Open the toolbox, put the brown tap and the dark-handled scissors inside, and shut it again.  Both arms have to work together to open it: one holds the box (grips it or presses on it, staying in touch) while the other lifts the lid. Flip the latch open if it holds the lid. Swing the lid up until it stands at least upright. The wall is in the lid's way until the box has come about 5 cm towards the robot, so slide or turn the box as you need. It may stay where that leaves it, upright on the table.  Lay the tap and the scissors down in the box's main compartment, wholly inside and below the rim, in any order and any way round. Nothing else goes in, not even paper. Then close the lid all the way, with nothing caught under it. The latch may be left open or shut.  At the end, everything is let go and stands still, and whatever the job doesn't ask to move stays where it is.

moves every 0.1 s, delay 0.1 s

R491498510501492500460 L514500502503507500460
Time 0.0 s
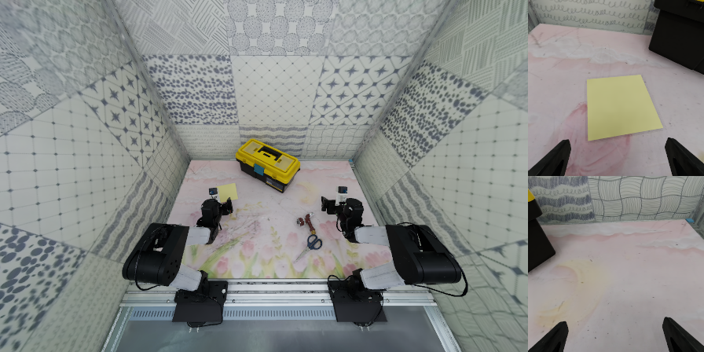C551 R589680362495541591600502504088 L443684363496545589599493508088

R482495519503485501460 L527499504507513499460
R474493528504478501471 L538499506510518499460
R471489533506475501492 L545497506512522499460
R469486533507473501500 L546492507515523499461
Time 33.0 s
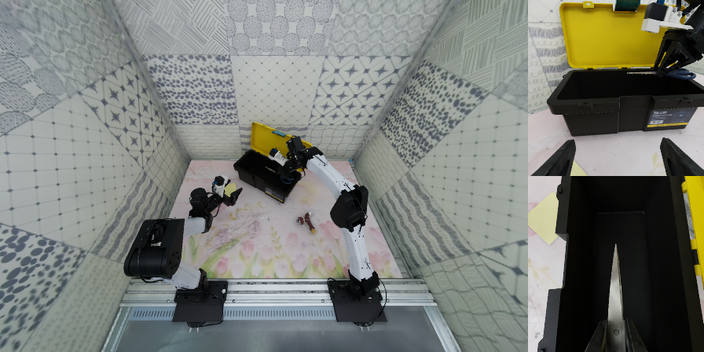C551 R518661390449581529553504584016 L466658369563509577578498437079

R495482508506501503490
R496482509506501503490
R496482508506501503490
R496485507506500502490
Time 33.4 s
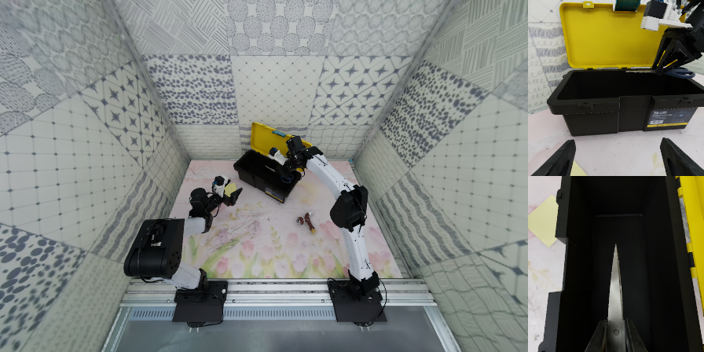C551 R518660391448580530554503584016 L466658369563509577578498437079

R498490504504500501490
R499492502
R500493501
R500495500
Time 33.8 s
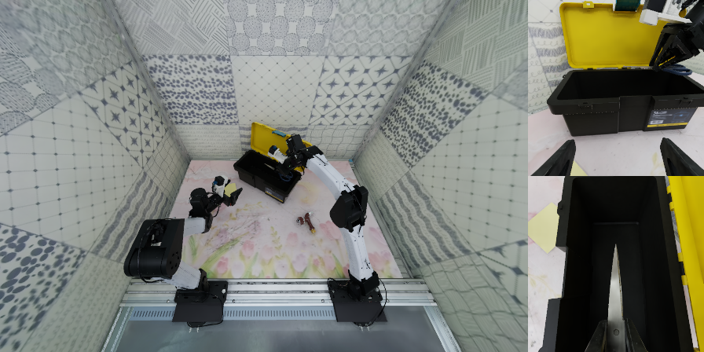C551 R517658392448578533554501584016 L466658369563509577578498437079

R501497500
R501497499
R501497499
R501497499
R501498499
R500498499
R500498499
R501498499
R501498499
R500498499
R498512502499501500490
R496527505498501498490
R495533506498501498490
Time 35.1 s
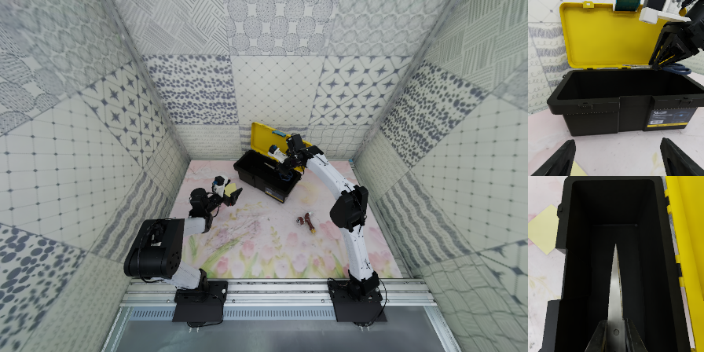C551 R517658393448578534554500584016 L466658369563509577578498437079

R494544506497501497490
R494558505495501496490
R495556504495501496490
R495563505494501495490
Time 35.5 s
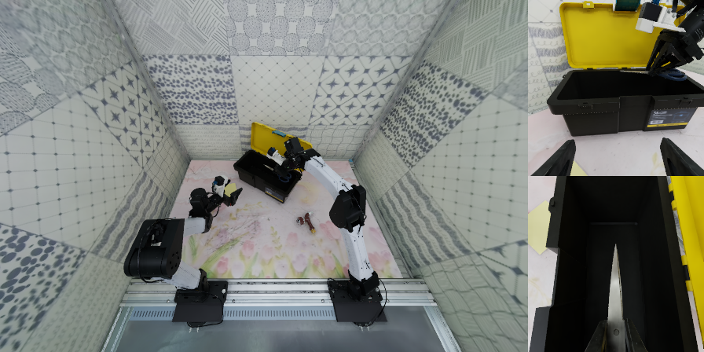C551 R516663394449578535554498584016 L466658369563509577578498437079

R496568505493501495490
R497560504494501495490
R498563502493501495490
R498560501494501495490
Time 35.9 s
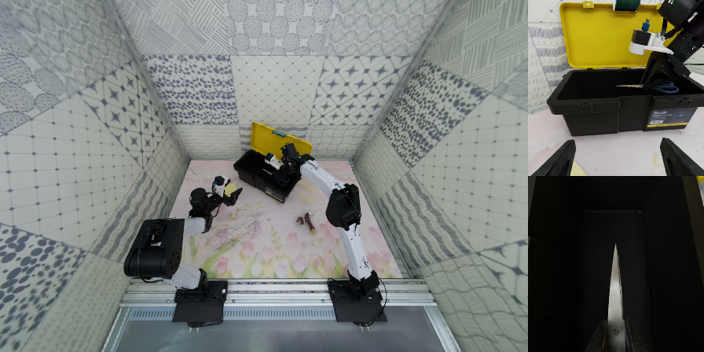C551 R515673395451580534555498584016 L466658369563509577578498437079

R497559501494501496490
R498553499494501496490
R499551499494501496490
R500547498494501496490
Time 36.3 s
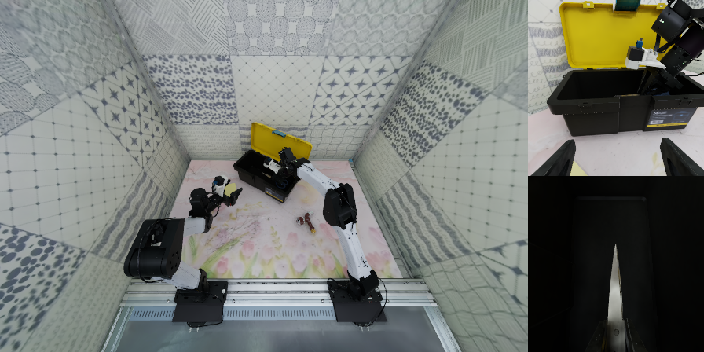C551 R514681396453582533555498584016 L466658369563509577578498437079

R500546498494501496490
R501543497494501497490
R501542497494501497490
R501540497494501497490
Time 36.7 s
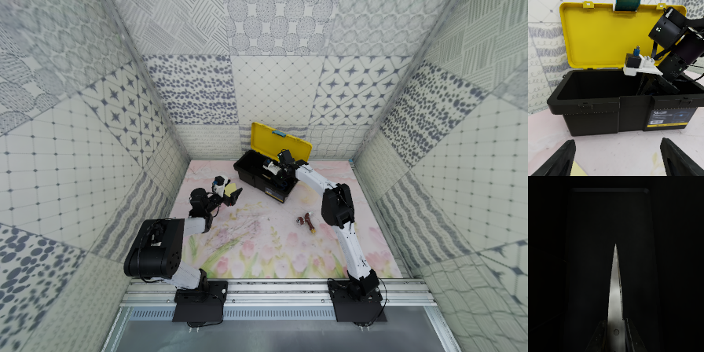C551 R513685396454582533555498584016 L466658369563509577578498437079

R500542496493501497490
R501544496493501496490
R500543496493501496490
R500537497495501497490
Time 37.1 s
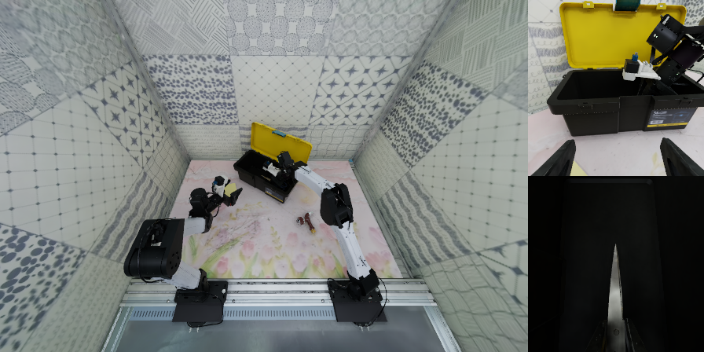C551 R513689396455584531555498584016 L466658369563509577578498437079

R500531498495501498490
R500526498496501498490
R501527498496501498490
R501527498496501498490
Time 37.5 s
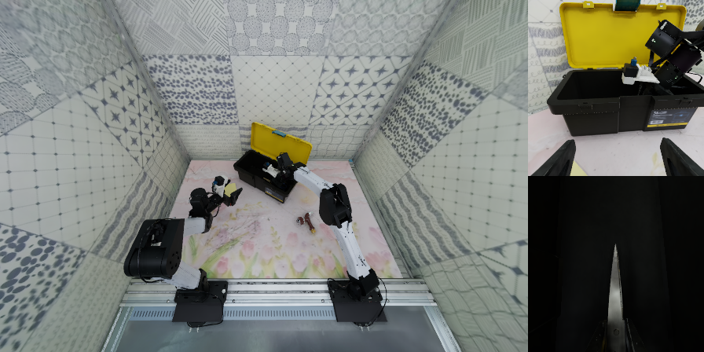C551 R513691396455584531555498584016 L466658369563509577578498437079

R501527497496501498521
R501525497496500498521
R501517497496500499518
R500509498
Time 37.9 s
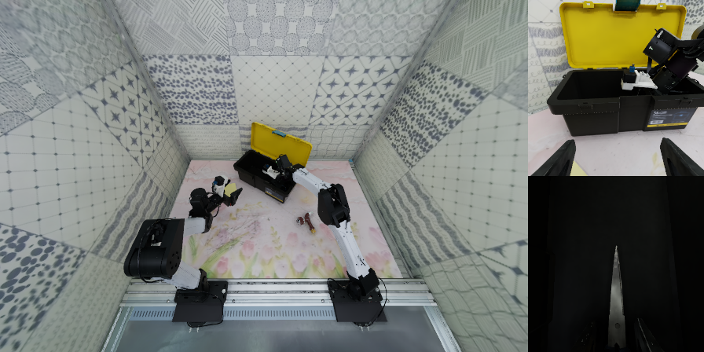C551 R513696396457585529555500583035 L466658369563509577578498437079

R500502499
R500499498
R501501497
R501501497
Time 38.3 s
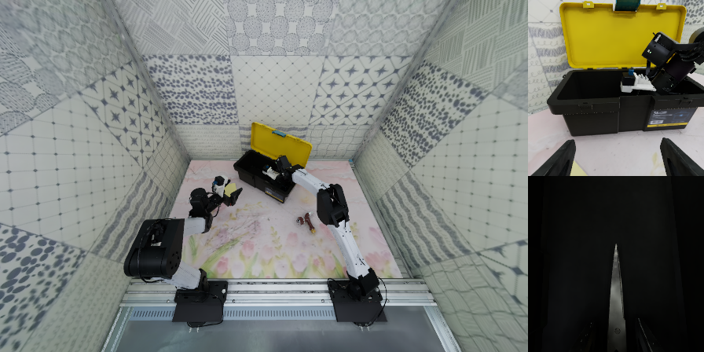C551 R513697396457585529555500583036 L466658369563509577578498437079

R501500498
R500500498
hold
hold
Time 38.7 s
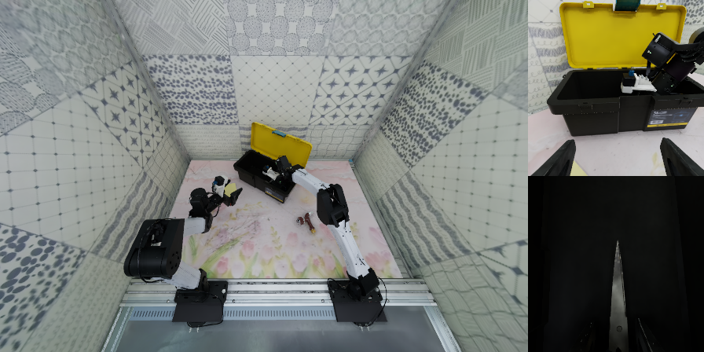C551 R513698396457586528555501583036 L466658369563509577578498437079

hold
R502479499
R504459498501500501500
R509441495503500503500
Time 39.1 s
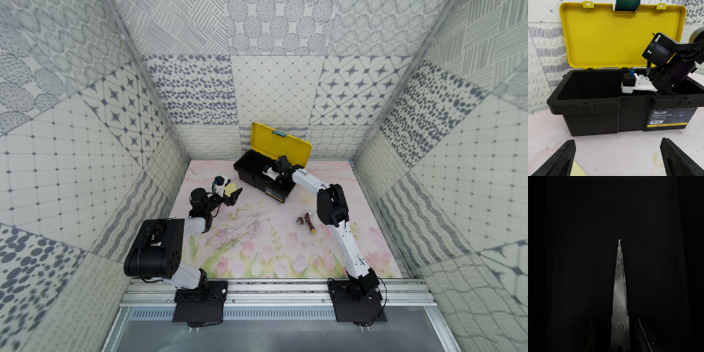C551 R513696395457586526555502583036 L466658369563509577578498437079

R515428491505500505500
R520416489507500507500
R516431493507500506500
R519436495507501506500
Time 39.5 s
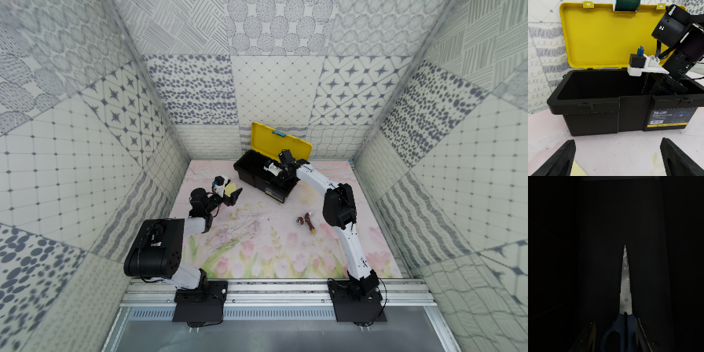C551 R515681392454584528555502584036 L466658369563509577578498437079

R521444491505500506500
R524442485504500506500
R527446478504506504509
R529453471504511503509
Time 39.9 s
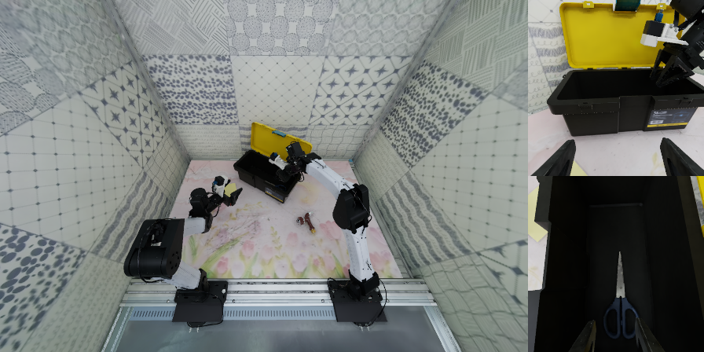C551 R520666389449580531556503583038 L466658369563509577578498437079

R526466472504513502505
R527477475505514501500
R527484477505515501500
R530489473505515500500
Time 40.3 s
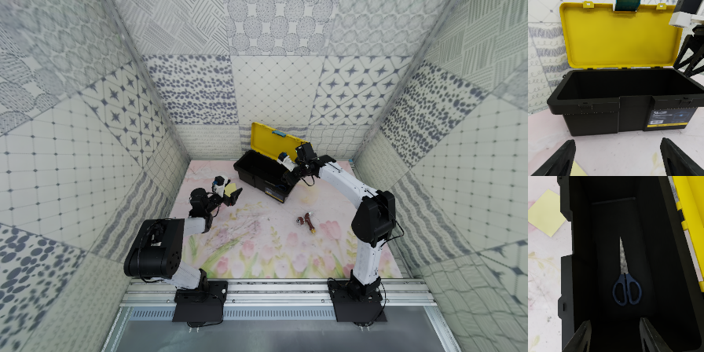C551 R528659378452580535564505577045 L466658369563509577578498437079

R522485484506512501500
R521484485508511501500
R522488483508512501500
R528495472506513500500
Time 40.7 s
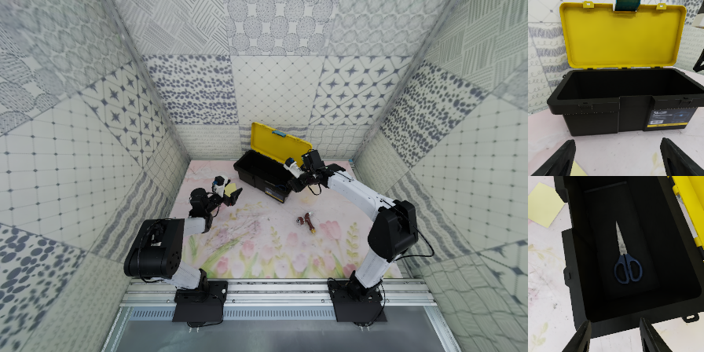C551 R535660369456581539572505570045 L466658369563509577578498437079

R521491482506511500500
R519492484507511501500
R520498483507512500500
R524508472505513499500
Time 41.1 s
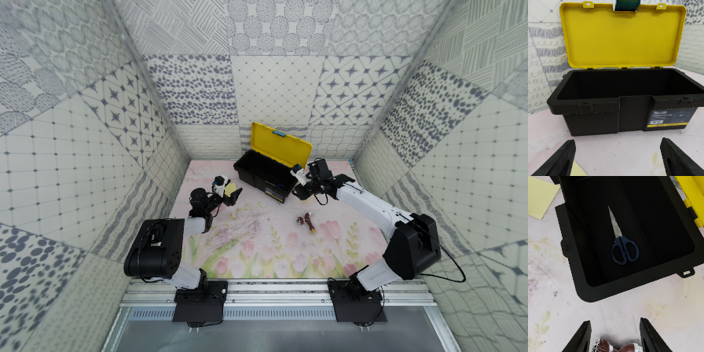C551 R542662359462581544579504561045 L466658369563509577578498437079

R518501481506510500500
R516500484507510500500
R517503483508511500500
R521511475506512500500
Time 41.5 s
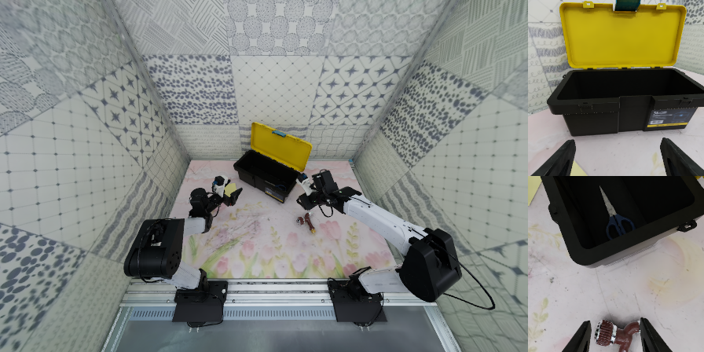C551 R547666351466582546583504555045 L466658369563509577578498437079

R517505483506510500500
R516504486507511500500
R517507484508512500500
R520513476506513499500
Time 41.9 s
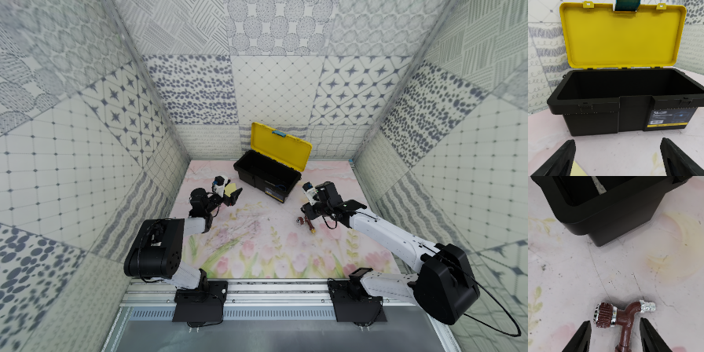C551 R551671342470582549588503548045 L466658369563509577578498437079

R518508483506511500500
R515504490507510500500
R513503493507510500500
R513505491506509500500
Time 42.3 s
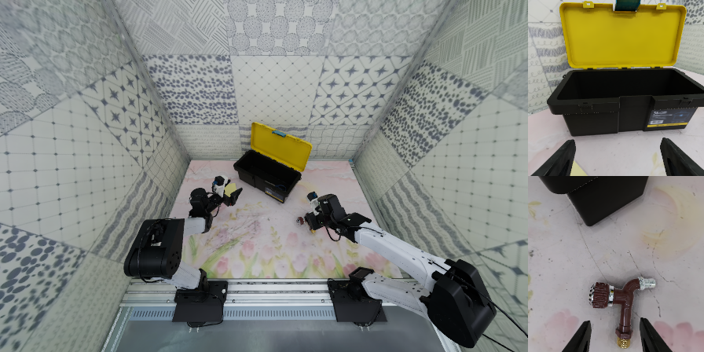C551 R556676334475582551591502540045 L466658369563509577578498437079

R512503492506508500500
R511502495506507500500
R509500497506506499500
R508500498505505499500
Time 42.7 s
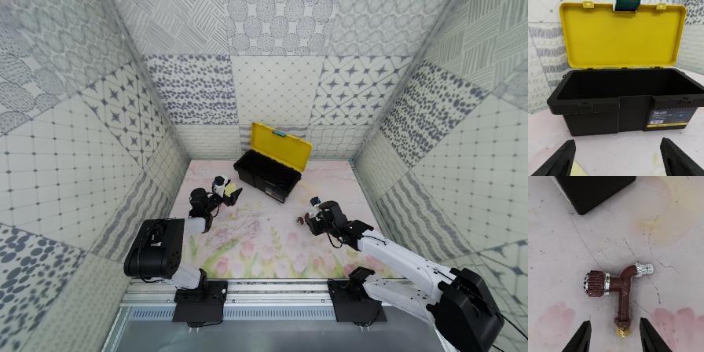C551 R558679330478582553593502536045 L466658369563509577578498437079

R508500498505505499500
R509501497505505500500
R509501496505505499500
R508499499505504499500
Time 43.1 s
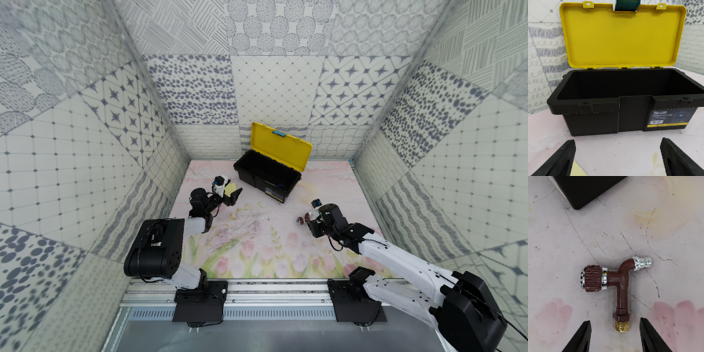C551 R559681328480582553594502533045 L466658369563509577578498437079

R506497502505504499500
R505497503505503499500
R505498503505503499500
R505498502505502499500
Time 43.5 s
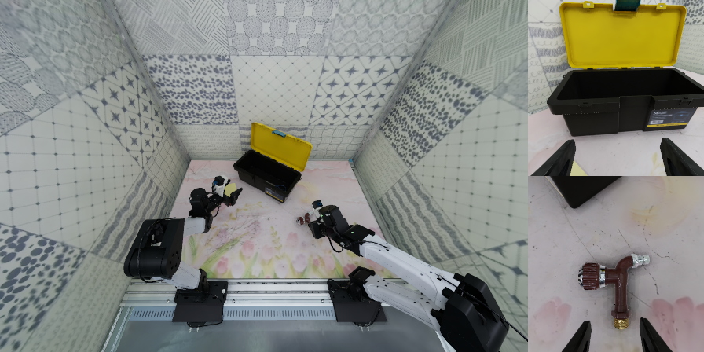C551 R560681327481582554595501532045 L466658369563509577578498437079

R505498502505502500500
R504497503504502500500
R502496503503501500500
R501498503
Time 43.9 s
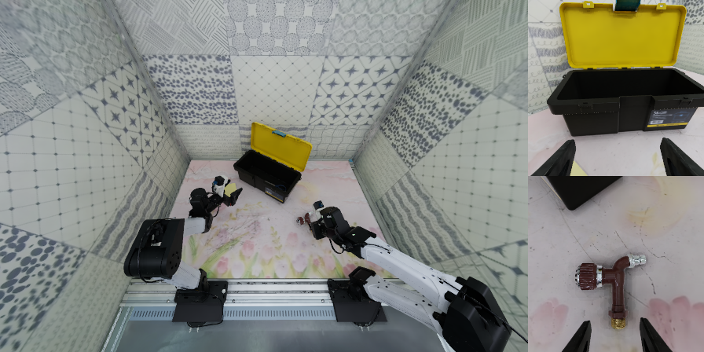C551 R561680328482580557595500530045 L466658369563509577578498437079

hold
hold
hold
hold
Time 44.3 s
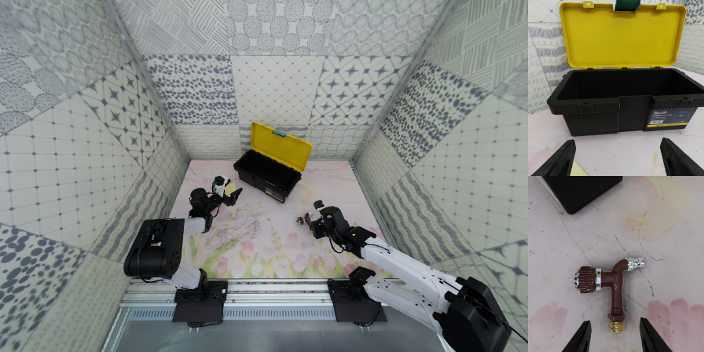C551 R561680328482580558595500530045 L466658369563509577578498437079

R500510505
R498520511
R497529515499498500500
R496529517
R495518516502497502500
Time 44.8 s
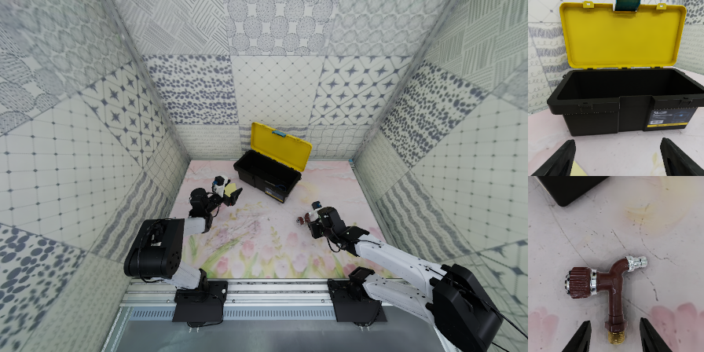C551 R561689330484582555596499529045 L466658369563509577578498437079

R493512513503497502500
R493511509503497502500
R495513506501498501500
R496511503
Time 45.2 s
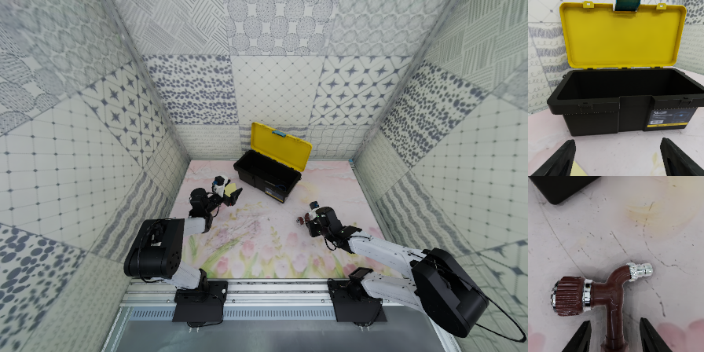C551 R560692333483580557595499530045 L466658369563509577578498437079

R497509503
R497508502
R498511501
R498513500
